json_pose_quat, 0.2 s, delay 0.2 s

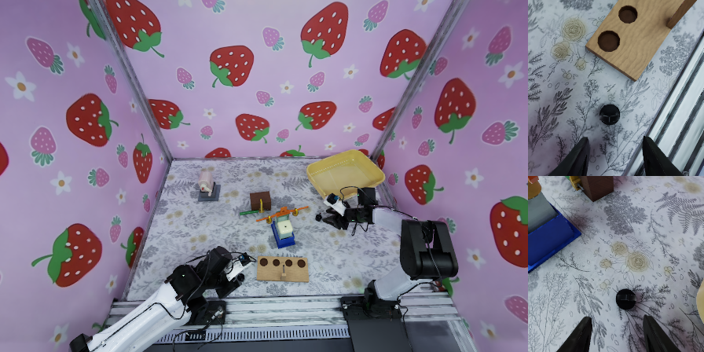R 338 -214 73, 37 65 -66, 85 -52 -3, 46. L 95 172 76, 23 -44 -87, -87 -50 2, 48. Camera -128 76 911, 64 -2 -77, -3 -100 0
{"right": {"position": [0.338, -0.214, 0.073], "rotation": [0.215, -0.797, -0.441, -0.351], "gripper": 0.046}, "left": {"position": [0.095, 0.172, 0.076], "rotation": [0.136, 0.839, -0.481, 0.217], "gripper": 0.048}}

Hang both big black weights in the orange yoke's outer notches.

{"right": {"position": [0.347, -0.216, 0.071], "rotation": [0.203, -0.795, -0.438, -0.367]}, "left": {"position": [0.102, 0.172, 0.078], "rotation": [0.127, 0.844, -0.468, 0.229], "gripper": 0.046}}
